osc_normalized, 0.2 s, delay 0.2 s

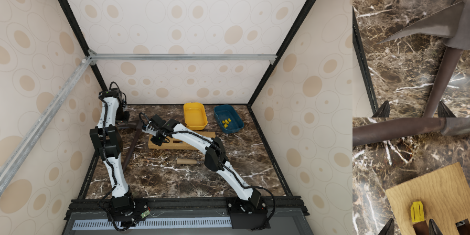R 350 184 97, 24 40 -88, 91 -40 6, 41. L 436 393 157, 9 10 -99, -4 -99 -11, 55. Camera -127 72 886, 64 -2 -77, -2 -100 1

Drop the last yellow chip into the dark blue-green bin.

[0.000, -0.003, -0.001, -0.008, 0.000, -0.008, 0.10, 0.000, 0.000, 0.000, 0.000, 0.000, 0.000, -0.21]
